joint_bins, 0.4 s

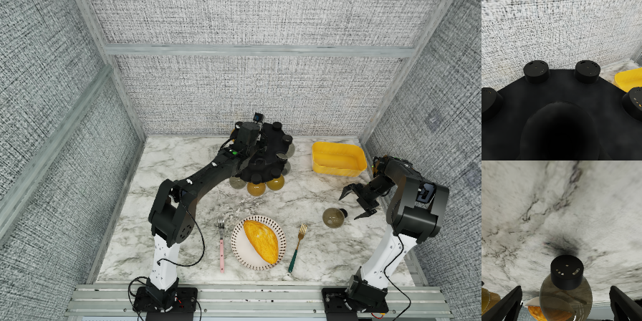R joints -22 115 83 -72 -20 36, 311 -367 62, -10 39 -91, -88 -47 -11, 86. L joints -33 116 98 -6 -10 -5, 519 -7 245, 84 -36 -40, -39 -92 1, 37. Camera -126 66 888, 63 0 -77, 0 -100 0

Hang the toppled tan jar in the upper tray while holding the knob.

129 130 119 139 126 130 183 128 128 128 128 128 128 87
